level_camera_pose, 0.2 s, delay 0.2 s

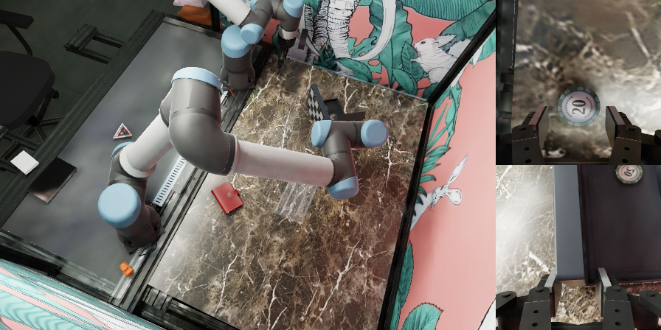R 313 1021 624, -11 89 45, 98 4 17, 28. L 152 1101 1087, -7 100 2, -24 0 -97, 46. Camera 1135, 0 89 46, 100 0 0
R578755406489589545598504517028 L538775522493600502476500403046

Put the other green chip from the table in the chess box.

L538776522493600501478500402047
